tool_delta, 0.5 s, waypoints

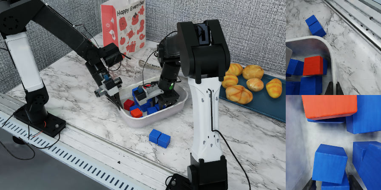R 61 629 679, -20 97 -10, -44 0 90, 44. L -80 594 648, 52 63 -58, -84 26 -47, 6. Camera 658, 0 64 77, 100 0 0

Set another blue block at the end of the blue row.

R497502499499497502499 L500500500500500500495
